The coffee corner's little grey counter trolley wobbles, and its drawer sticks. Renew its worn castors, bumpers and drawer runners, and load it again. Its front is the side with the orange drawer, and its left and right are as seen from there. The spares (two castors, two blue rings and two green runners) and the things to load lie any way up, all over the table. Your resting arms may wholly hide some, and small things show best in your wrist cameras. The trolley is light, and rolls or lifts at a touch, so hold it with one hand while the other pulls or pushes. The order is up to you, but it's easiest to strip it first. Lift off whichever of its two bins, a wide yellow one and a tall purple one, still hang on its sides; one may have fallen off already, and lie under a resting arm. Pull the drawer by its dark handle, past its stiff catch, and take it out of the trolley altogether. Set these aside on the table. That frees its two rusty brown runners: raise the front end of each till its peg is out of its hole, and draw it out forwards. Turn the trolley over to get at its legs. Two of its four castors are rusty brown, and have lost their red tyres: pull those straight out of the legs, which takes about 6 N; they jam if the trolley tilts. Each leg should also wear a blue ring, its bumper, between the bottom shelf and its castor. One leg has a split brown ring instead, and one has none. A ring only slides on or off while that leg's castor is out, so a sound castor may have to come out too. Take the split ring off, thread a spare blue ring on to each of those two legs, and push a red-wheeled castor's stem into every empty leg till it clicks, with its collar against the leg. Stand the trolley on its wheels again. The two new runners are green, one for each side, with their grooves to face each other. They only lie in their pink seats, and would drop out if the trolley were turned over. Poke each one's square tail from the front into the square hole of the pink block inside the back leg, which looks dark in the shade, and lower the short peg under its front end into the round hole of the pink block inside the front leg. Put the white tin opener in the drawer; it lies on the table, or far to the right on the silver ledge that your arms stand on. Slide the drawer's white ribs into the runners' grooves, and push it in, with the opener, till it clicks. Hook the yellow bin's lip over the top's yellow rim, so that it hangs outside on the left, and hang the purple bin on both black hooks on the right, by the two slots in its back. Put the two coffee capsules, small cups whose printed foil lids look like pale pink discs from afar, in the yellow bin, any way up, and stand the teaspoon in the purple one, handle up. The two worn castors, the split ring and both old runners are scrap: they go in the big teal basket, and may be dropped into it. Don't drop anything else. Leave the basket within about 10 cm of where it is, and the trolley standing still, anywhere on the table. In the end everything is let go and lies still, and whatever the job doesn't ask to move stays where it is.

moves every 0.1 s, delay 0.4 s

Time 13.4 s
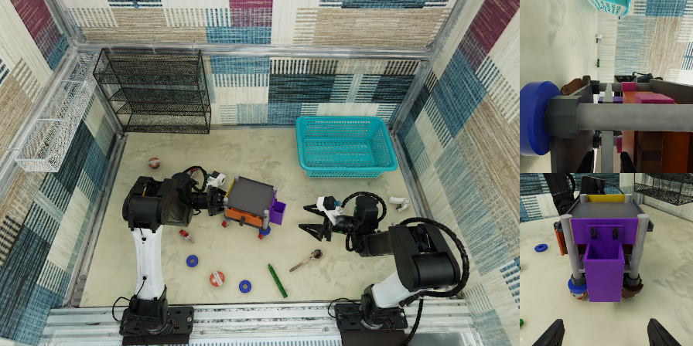C555 R535717363406518529531506595064 L484726380600502499502400503006

hold
hold
hold
hold
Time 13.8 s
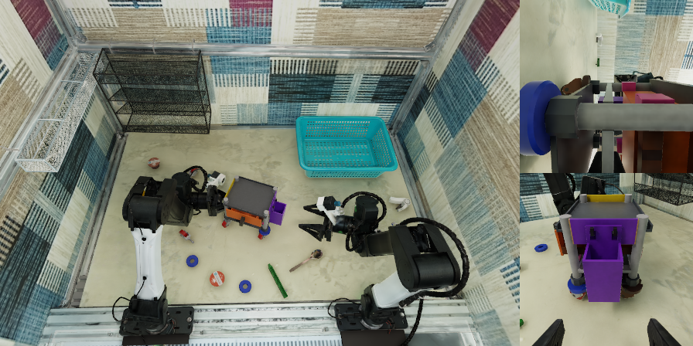C555 R535717363406518529531506595064 L484727380600502498502400503006

hold
hold
R490502502501501500500
R480504505
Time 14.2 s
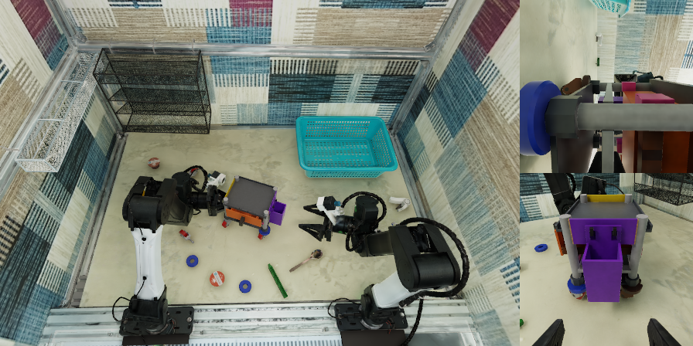C555 R535717363406518529531506595064 L484727380600502497502400503006

R472505507
R471503509501503500500
R482497511502504501500
R484496512503505501500
R485497511502505501500
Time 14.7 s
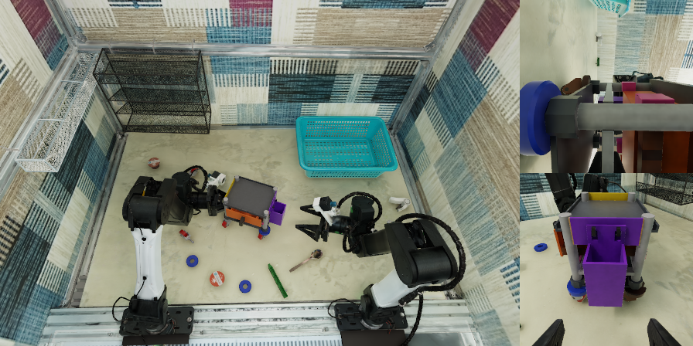C555 R530720363406519527529507595064 L484727380600502497502400503006

R482499509502503501500
R487498507501503501500
R490497507501503502500
R491496506501502502500
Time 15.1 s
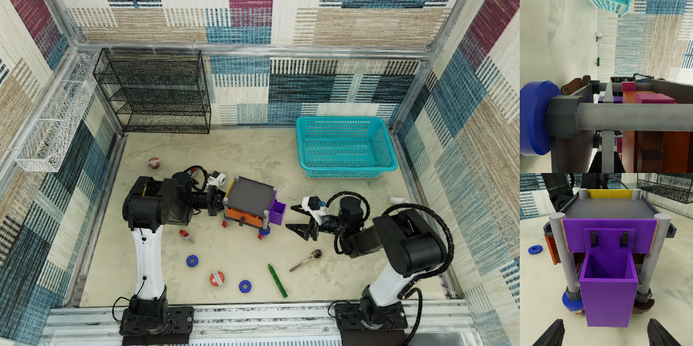C555 R523721365407520530531505595064 L484727380600502497502400503006

R490497505
R490497505
R490497505
R490498505
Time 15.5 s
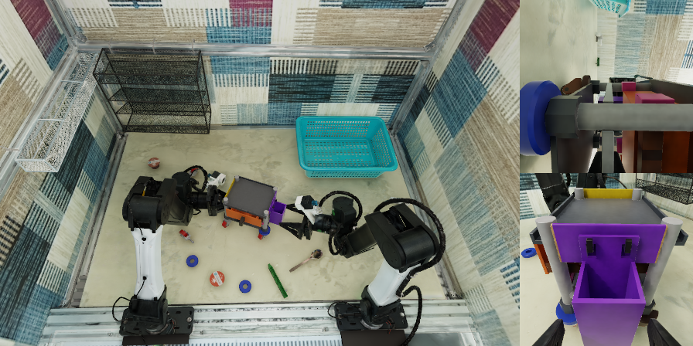C555 R520722367407519531533505594064 L484727380600502497502400503006

R492498504
R495498502
R497497501
R498497500
